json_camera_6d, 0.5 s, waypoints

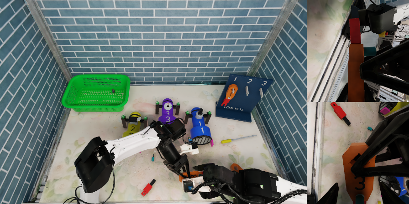R 169 291 695, -43 19 88, -8 -98 18, 65. L 128 291 698, 56 83 2, 34 -21 -92, 18. Camera 886, 0 -63 -78
{"right": {"position": [0.169, 0.291, 0.695], "rotation": [-0.898, -0.006, -0.439, -0.080, -0.981, 0.177], "gripper": 0.065}, "left": {"position": [0.128, 0.291, 0.698], "rotation": [0.754, -0.520, 0.402, 0.345, -0.208, -0.916], "gripper": 0.018}}

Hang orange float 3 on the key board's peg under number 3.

{"right": {"position": [0.161, 0.296, 0.707], "rotation": [-0.894, 0.003, -0.449, -0.094, -0.979, 0.181], "gripper": 0.065}, "left": {"position": [0.129, 0.292, 0.698], "rotation": [0.753, -0.520, 0.405, 0.354, -0.199, -0.914], "gripper": 0.000}}
